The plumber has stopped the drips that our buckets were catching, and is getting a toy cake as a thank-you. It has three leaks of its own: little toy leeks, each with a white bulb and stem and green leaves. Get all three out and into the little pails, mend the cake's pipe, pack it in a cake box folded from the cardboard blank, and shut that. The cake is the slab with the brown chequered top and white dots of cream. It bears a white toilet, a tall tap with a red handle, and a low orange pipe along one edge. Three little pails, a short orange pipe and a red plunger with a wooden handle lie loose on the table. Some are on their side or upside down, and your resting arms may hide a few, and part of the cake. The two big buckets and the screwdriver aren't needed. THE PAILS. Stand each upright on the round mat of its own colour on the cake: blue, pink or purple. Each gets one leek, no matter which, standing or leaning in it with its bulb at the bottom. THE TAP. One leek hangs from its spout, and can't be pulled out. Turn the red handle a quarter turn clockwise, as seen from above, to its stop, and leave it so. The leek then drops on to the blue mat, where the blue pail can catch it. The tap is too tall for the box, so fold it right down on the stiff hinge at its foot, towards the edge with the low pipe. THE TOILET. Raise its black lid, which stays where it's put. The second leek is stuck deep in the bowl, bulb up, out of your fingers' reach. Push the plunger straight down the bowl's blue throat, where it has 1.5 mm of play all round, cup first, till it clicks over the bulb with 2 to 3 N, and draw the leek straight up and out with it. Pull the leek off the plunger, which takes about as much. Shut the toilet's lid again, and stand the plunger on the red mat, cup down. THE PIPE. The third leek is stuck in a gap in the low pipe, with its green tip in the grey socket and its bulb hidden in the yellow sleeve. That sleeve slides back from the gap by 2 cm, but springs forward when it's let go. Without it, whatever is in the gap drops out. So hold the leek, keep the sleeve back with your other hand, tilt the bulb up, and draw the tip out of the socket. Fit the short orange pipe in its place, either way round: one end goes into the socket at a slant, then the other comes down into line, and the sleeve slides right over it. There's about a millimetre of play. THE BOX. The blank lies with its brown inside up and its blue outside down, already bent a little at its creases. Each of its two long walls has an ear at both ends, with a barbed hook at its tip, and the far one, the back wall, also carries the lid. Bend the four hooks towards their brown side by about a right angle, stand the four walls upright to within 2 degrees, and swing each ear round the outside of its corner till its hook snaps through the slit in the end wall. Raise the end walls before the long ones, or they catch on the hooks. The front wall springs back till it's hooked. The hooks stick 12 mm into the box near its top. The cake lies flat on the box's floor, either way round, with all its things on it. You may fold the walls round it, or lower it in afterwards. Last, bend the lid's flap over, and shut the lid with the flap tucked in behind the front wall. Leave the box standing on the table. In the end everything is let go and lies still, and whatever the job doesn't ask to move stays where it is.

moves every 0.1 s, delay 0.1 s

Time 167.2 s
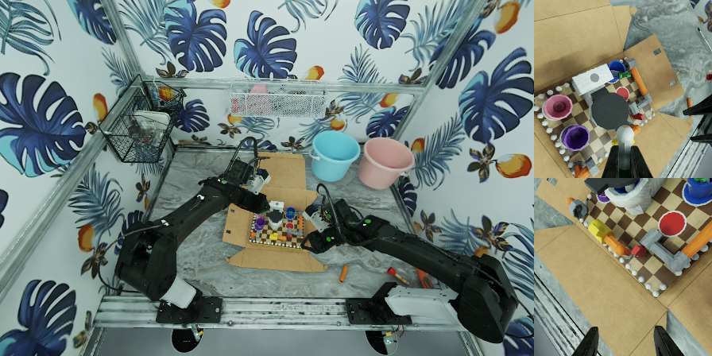C551 R537684330446582518576538552047 L501672359564574521572452451011

R529509481492528489500 L498507507480477500500
R531512481491529488500 L498508506479476500500
R533515481491530487500 L497508505479476500500
R533514482492530487500 L496509505479475501500
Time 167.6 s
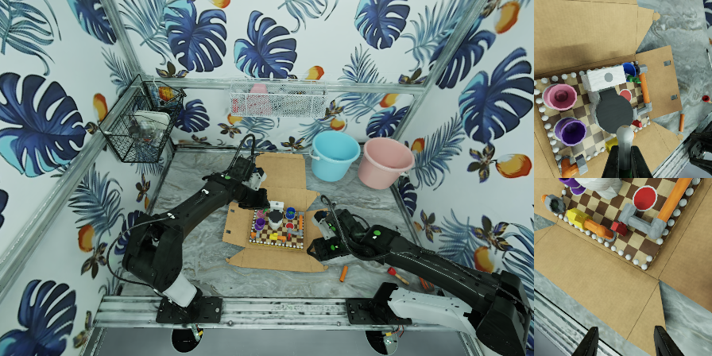C551 R542685325456587524587534535047 L501673361560577521579446473011

R533515482493530487500 L496509505479475501500
R534515481493531487500 L496509505479475501500
R535514481494531487500 L496509504479475501500
R536514481494531487500 L495509504478475501500
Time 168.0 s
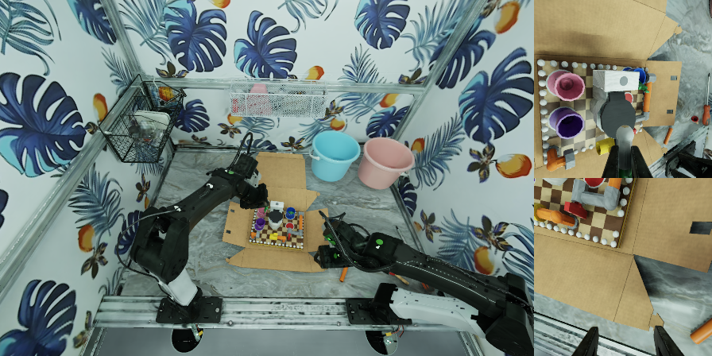C551 R549688318474592528597525507047 L501675364555581519582443505011

R537513481494531486500 L496509504478475501500
R537513481495532486500 L496510503478475501500
R537512481495531486500 L495510502478475501500
R538513481495531485500 L495510501478476502500
